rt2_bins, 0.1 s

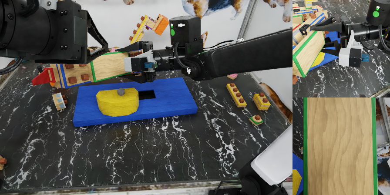R 292 9 231, 18 97 -18, 46 8 89, 64. L 134 39 361, 69 -47 -55, -42 -88 23, 40. Camera -158 -35 505, 74 -4 -67, -6 -100 0

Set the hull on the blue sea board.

0 124 128 126 130 121 131 190 129 128 126 134 132 127 146
